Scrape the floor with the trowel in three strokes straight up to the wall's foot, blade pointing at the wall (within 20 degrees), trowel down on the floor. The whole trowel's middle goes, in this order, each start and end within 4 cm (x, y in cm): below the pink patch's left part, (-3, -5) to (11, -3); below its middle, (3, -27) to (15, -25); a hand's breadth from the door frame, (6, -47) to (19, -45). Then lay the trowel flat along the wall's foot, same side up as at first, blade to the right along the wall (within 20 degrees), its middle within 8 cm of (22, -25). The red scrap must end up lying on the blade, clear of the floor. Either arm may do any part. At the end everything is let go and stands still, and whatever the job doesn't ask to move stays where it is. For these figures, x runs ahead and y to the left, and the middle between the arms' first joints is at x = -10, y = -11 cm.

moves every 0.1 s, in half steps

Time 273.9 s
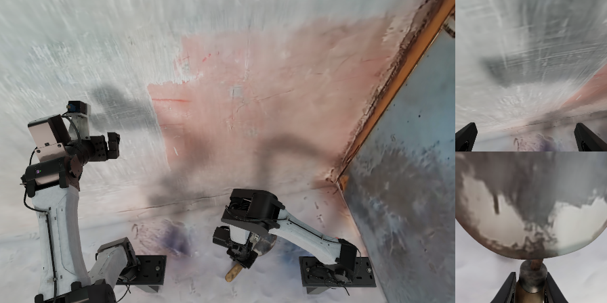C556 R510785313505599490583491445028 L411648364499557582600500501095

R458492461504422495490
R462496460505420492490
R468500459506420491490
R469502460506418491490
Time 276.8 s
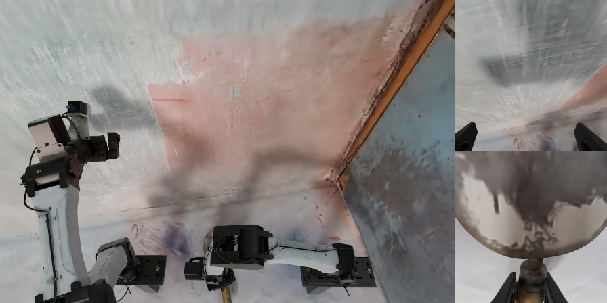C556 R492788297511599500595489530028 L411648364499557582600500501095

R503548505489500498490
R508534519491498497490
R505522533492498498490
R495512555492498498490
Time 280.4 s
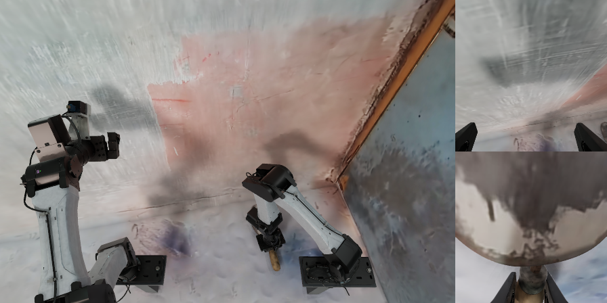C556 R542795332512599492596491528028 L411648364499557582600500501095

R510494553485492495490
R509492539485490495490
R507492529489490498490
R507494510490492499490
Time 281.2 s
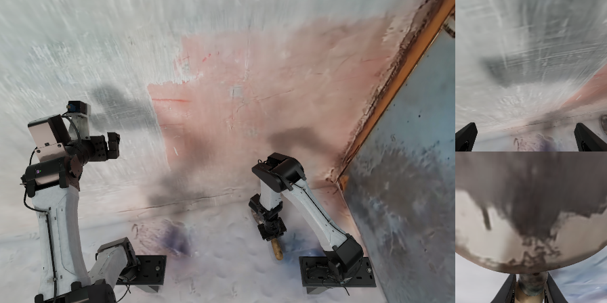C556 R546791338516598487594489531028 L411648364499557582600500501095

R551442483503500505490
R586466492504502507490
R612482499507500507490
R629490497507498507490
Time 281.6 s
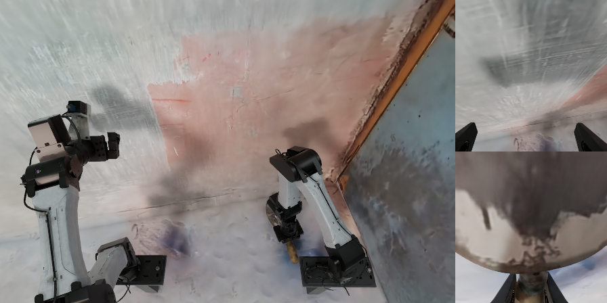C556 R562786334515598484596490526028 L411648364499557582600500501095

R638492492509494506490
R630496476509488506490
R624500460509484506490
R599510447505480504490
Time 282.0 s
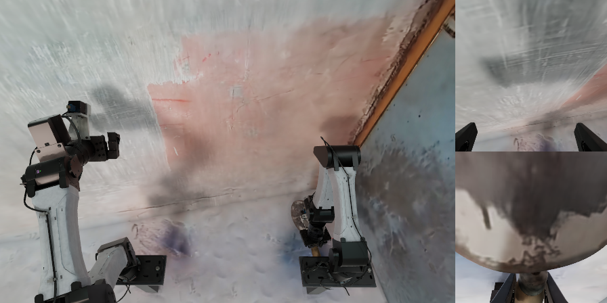C556 R586784327513598484598490519028 L411648364499557582600500501095

R578518437502480503490
R545538456499478503490
R522552476500478504490
R506552501500482504490
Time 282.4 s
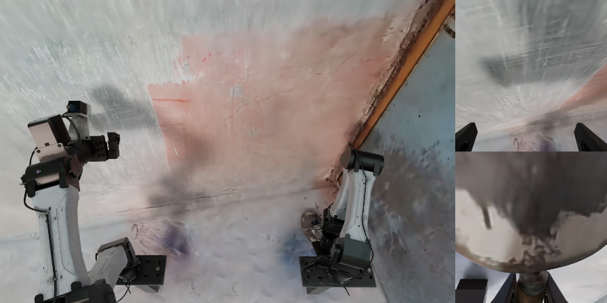C556 R595790319514597481597490524028 L411648364499557582600500501095

R496544517502486503490
R489526531502492503490
R484514534499496506490
R476506537494498506490
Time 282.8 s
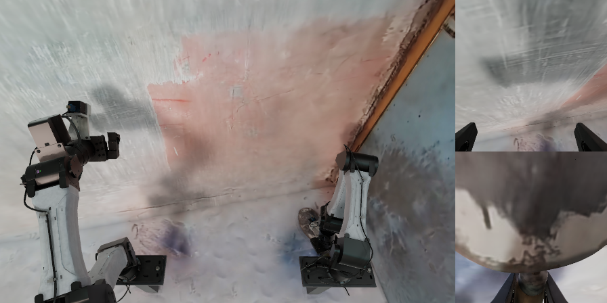C556 R596795326517597485595488529028 L411648364499557582600500501095

R475500542491502508490
R472494556490502507490
R471492566488502508490
R469490566488504508490
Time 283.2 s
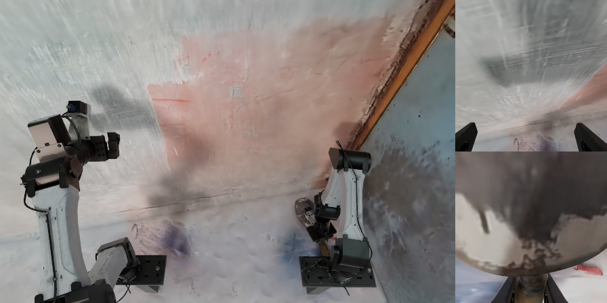C556 R595796340518597485594487531028 L411648364499557582600500501095

R471490562488506508490
R471488543489506509490
R473488532489506509490
R474490515492504510490
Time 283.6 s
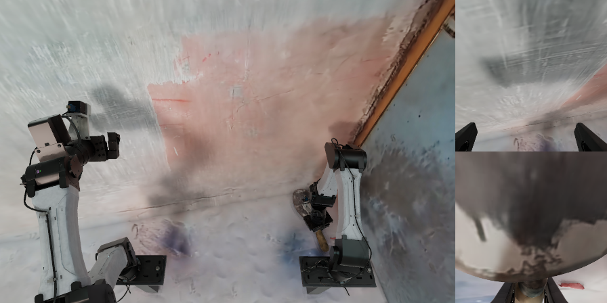C556 R594796349518597482595488529028 L411648364499557582600500501095

R475492514497502509490
R478480500499502510490
R478468493501500509490
R479460490502500511490
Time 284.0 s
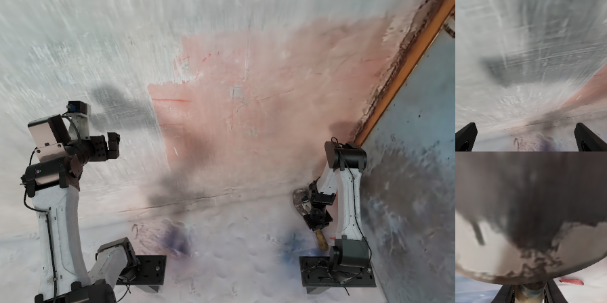C556 R593795349518596480595489529028 L411648364499557582600500501095

R482458495504500509490
R483472504505500508490
R483484511505500508490
R484490513505502508490
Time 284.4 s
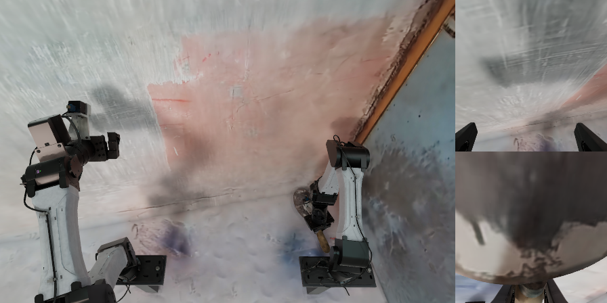C556 R593790346517596479595489529028 L411648364499557582600500501095

R484492513505502508490
R484492513505500508490
R484492513505500508490
R486494511505500508490
R489496509504500507490
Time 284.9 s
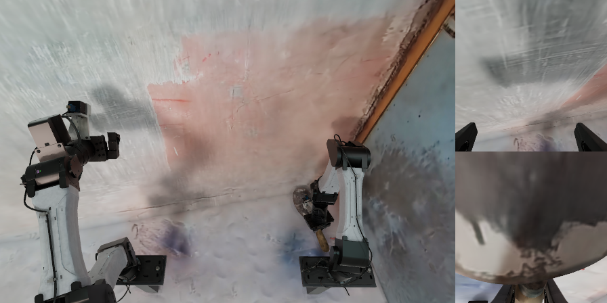C556 R592789347515597480595491529028 L411648364499557582600500501095

R493500507
R497500502
hold
hold
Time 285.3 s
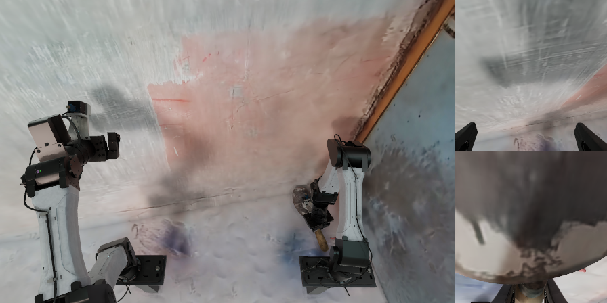C556 R591789347513597481596493528028 L411648364499557582600500501095

hold
R467494497498522497490
R435488495497544495490
R396480491493570493490
R378476488490590492490
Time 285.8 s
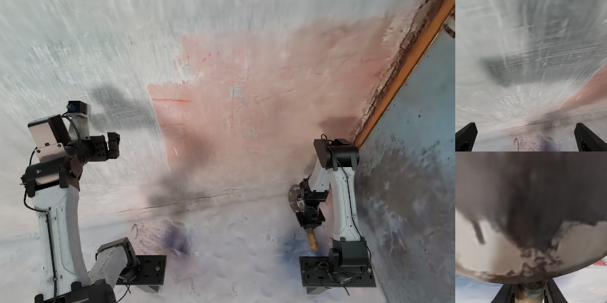C556 R580788348512597478599491514028 L411648364499557582600500501095

R374476486487606492490
R378476484487614492490
R380480487485620491490
R380482495483620492490
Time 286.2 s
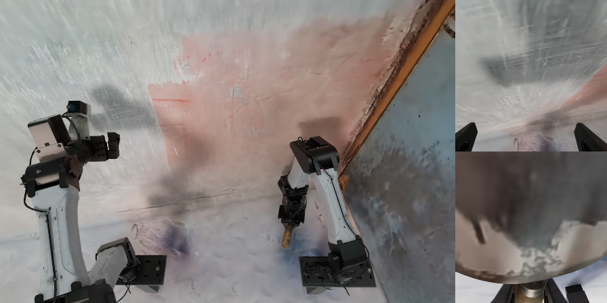C556 R559786349501596473595490469028 L411648364499557582600500501095

R376490511484620494490
R377498523487618494490
R380504528485616495490
R386512526482614495490
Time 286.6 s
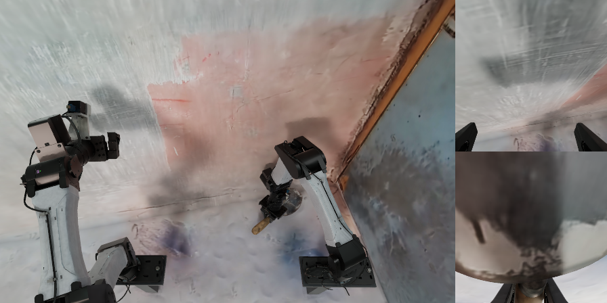C556 R540784356487596476572493431028 L411648364499557582600500501095

R415536512481596493490
R444560498480580491490
R482578480481554489490
R506582472482536488490
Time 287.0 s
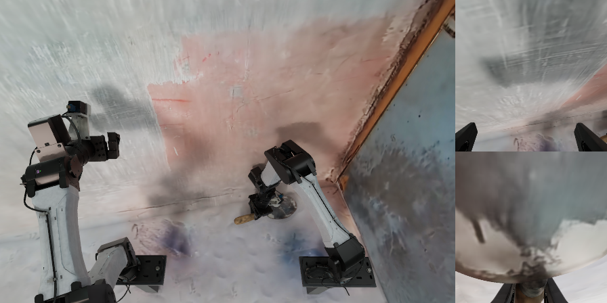C556 R526789361477595479540490409028 L411648364499557582600500501095

R515560476486522490490
R515540483492514491490
R513524487493510493490
R513522487494508494490
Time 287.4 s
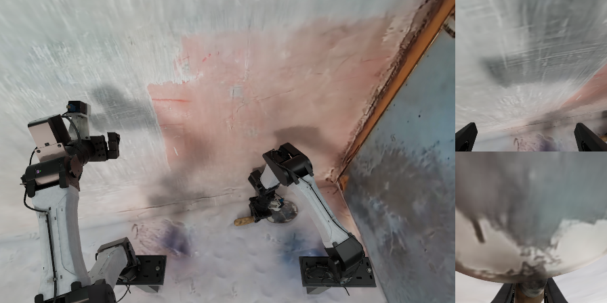C556 R526793361478595479535488407028 L411648364499557582600500501095

R515522486493506493490
R515522483493506493490
R517520482493504493490
R516514480494504494490
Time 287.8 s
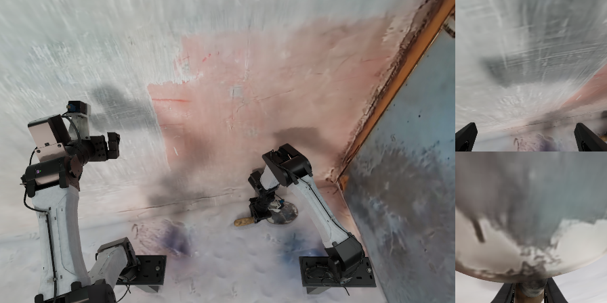C556 R526795360478595478533486407028 L411648364499557582600500501095

R512508485495502496490
R507502493
R506502494
R506502494
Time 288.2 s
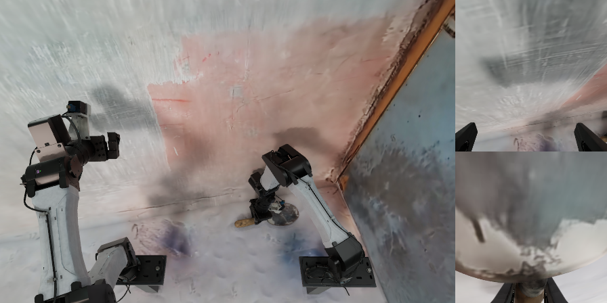C556 R527795359479595477532485407028 L411648364499557582600500501095

R504500495
R503500498
hold
hold
R501500497500498500540
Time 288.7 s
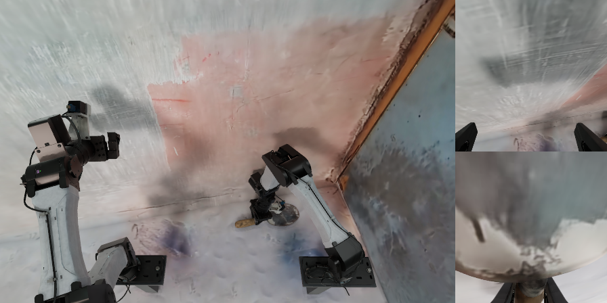C556 R527795359479595477532484407031 L411648364499557582600500501095

R501498497500498500540
R502498499500500500540
R499498503500500500521
R497494507503500501516
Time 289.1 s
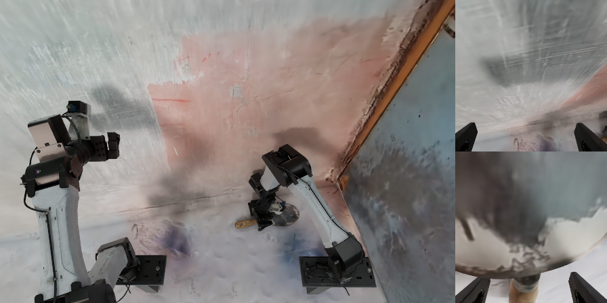C556 R528795357480595475532482407081 L411648364499557582600500501095

R497488507503498501507
R495464508
R495442508
R500418512504494502500
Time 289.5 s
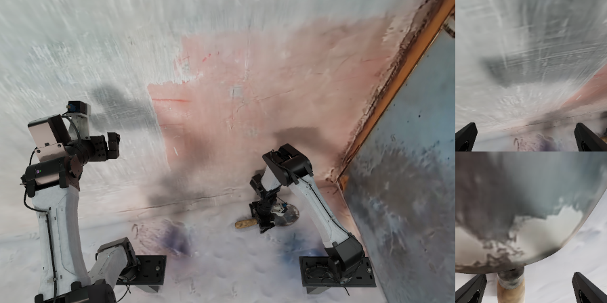C556 R530792354482594473532479408085 L411648364499557582600500501095

R499402524509490503500
R527420523512464504500
R555444512512442504500
R595474496511414502500
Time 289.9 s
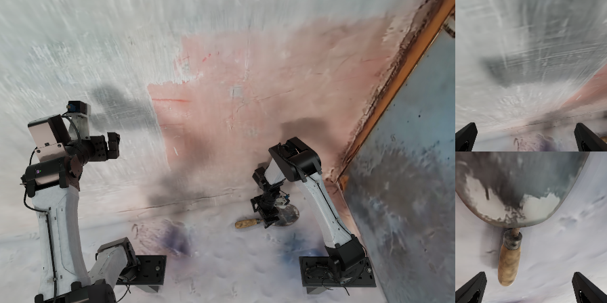C556 R532782356483595474543483411085 L411648364499557582600500501095

R618490483513396501500
R625494483516382502500
R623492494518374505500
R619494511523370509500
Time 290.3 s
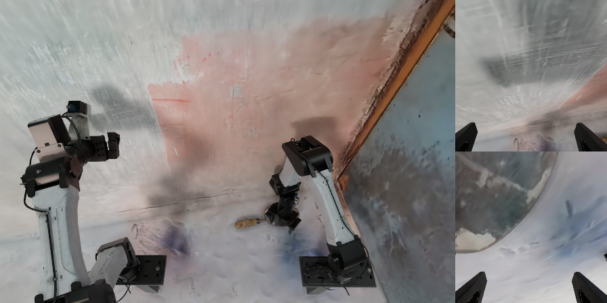C556 R555782346499595468583483446085 L411648364499557582600500501095

R618496521525366513500
R621498524525366513500
R620500527525364513500
R621502531528364513500
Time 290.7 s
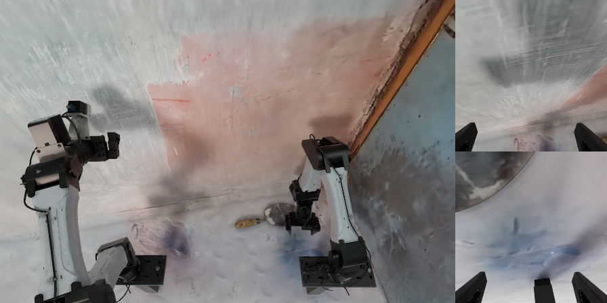C556 R575783340508596473600492500085 L411648364499557582600500501095

R621504536528362513500
R622504540528362513500
R624504544528360513500
R627504542528358513500
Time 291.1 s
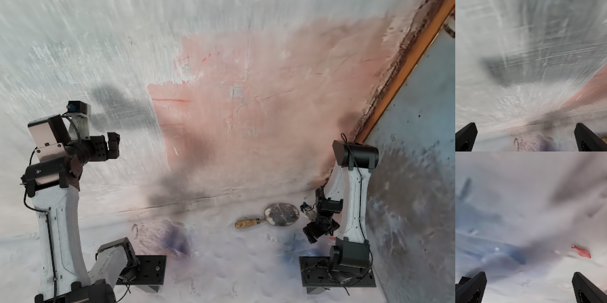C556 R593784338510598484585500552085 L411648364499557582600500501095

R633504535525354513500
R623504528523364509500
R611504521520372509500
R570502519516400506500
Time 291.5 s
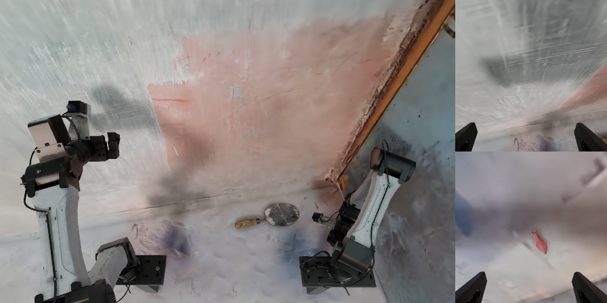C556 R611785337510599496550499586085 L411648364499557582600500501095

R532502524512428504500
R506502527511456502500
R504502521508476502500
R502502518508488502500
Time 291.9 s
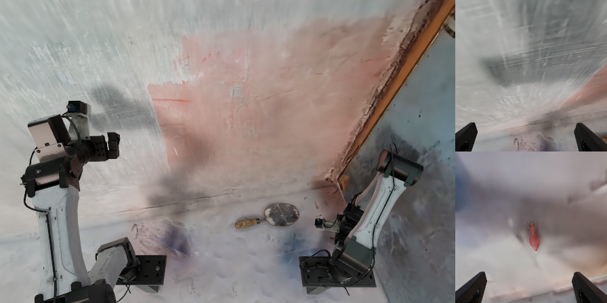C556 R613785338509600499530498595085 L411648364499557582600500501095

R501502516508492502500
R500502512507496503500
R500502507
hold
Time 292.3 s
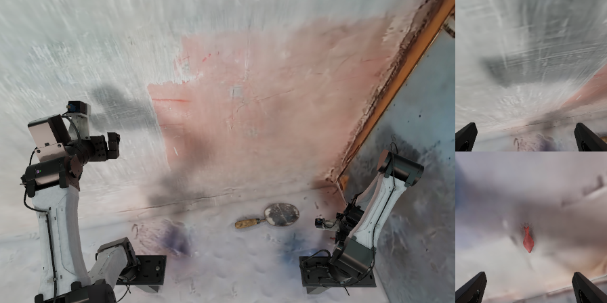C556 R613785340508600503526495596085 L411648364499557582600500501095

hold
hold
hold
hold
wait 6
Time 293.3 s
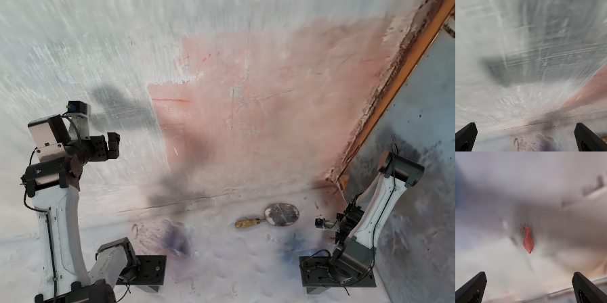C556 R613785340508600503526495596085 L411648364499557582600500501095

R500526500494494483460
R503552501489488464460
R503562501488488467471
R510550505495494474492
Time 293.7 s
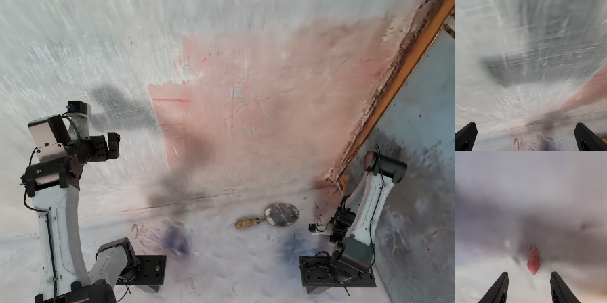C556 R610794339516599498519499598041 L411648364499557582600500501095

R524524511502502482500
R526512514505504485500
R518506510503502491500
R512506504500502493500
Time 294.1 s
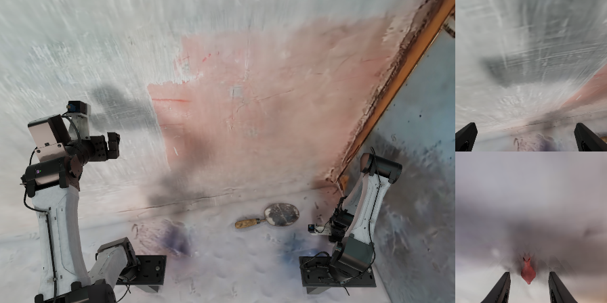C556 R612796340521598499520497598039 L411648364499557582600500501095

R510508501
R510510501
R506508498
R506504498
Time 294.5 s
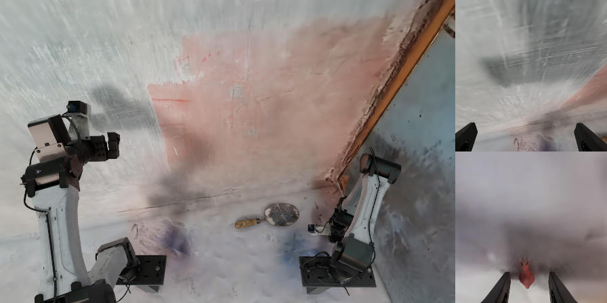C556 R613798341521598499520497598039 L411648364499557582600500501095

R506504498
R506504498
R506502498
R506504498
R506504498
R506502498
R506502498
R506504498
R506504498
R506504498
R506502498
R506504498500500496461
R506504498500500496461
R506504498500500496483
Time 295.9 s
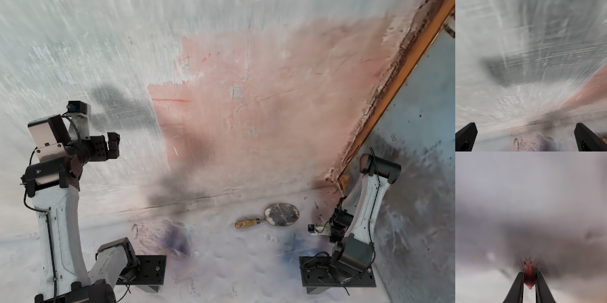C556 R613798341522598499520496598014 L411648364499557582600500501095

R504504495501500497488
R504504495499500498488
R504504495499500498488
R504502495
R503500493
R493474500
R484446508
R463420517
R452402536
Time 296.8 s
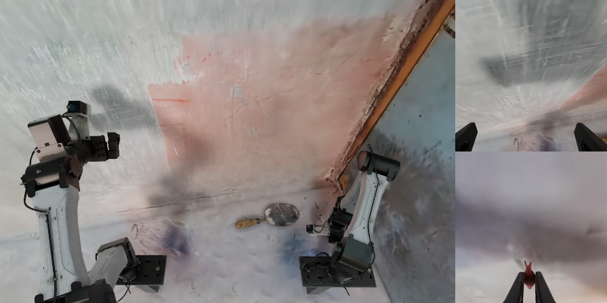C556 R610793338521598497521499598013 L411648364499557582600500501095

R428422558507500496490
R406448561505504497500
R378474555499508498500
R365484552497512499500
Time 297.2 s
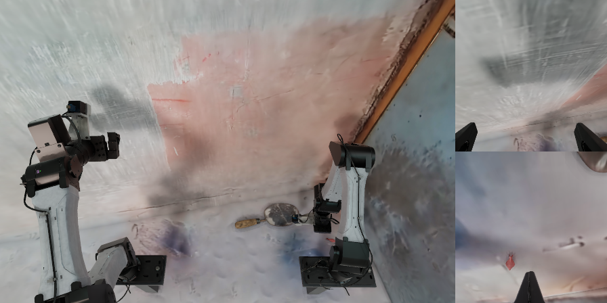C556 R595785348522597500515496599000 L411648364499557582600500501095

R500500500500500500500
R500500500500500500500
R523498480
R486498497497492499500
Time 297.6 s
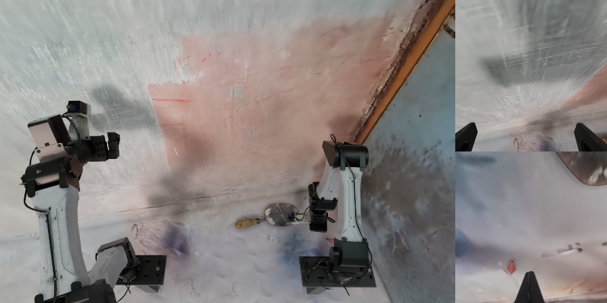C556 R591786350523597499516497599000 L411648364499557582600500501095

R479496509501490502500
R492496505
R495496503
R497496502
R521502489500506507538
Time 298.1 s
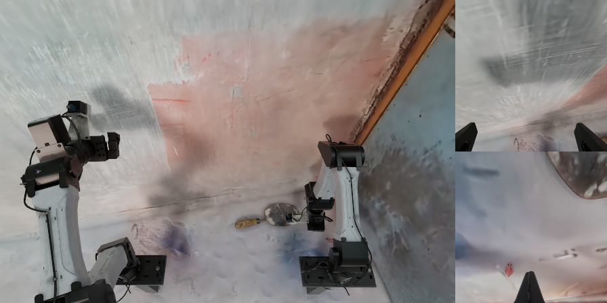C556 R590786350523597500514497599007 L411648364499557582600500501095

R545508473501512513538
R568516461501518521525
R577524445501518523500
R566524450502510525500
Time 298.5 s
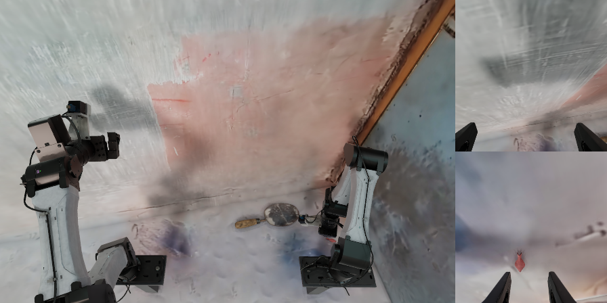C556 R602788343515599497530499595038 L411648364499557582600500501095

R554522462504504524500
R527512483504496517500
R506508498505490511500
R489502505503488508500
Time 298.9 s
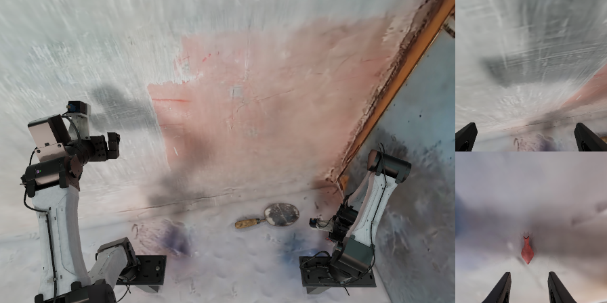C556 R609790339508600498534500594038 L411648364499557582600500501095

R488502503502490506500
R489502502500494504500
R491502501500494504500
R493502500
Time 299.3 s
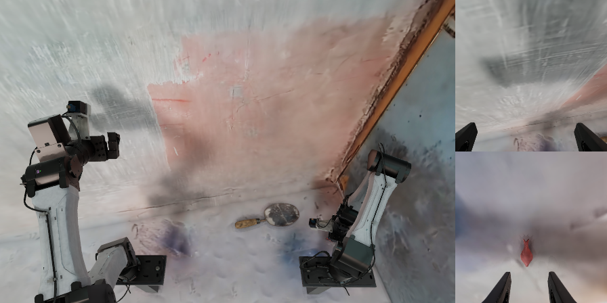C556 R608790340506600498532499595038 L411648364499557582600500501095

R493502500
R494500499
hold
hold
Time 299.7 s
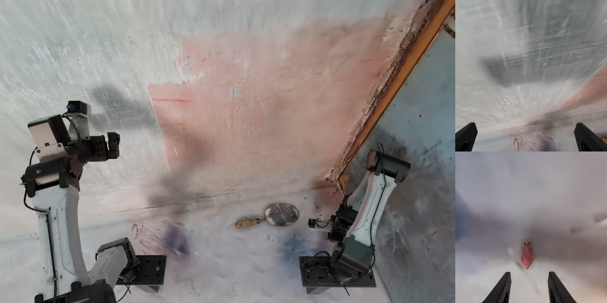C556 R607791340505600499530500595038 L411648364499557582600500501095

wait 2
R509514492497502492500
R518530488495504484500
R517536489495504484500
R518534498499504487500
